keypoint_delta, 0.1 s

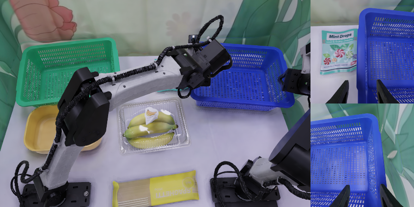R 421 620 444, -4 75 66, 99 14 -10, 45. L 121 627 473, 13 76 63, 99 -11 -8, 44. Camera 768, 0 87 50, 100 0 0

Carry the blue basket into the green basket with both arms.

R513504502516501502507494501 L505503502497497508487493508
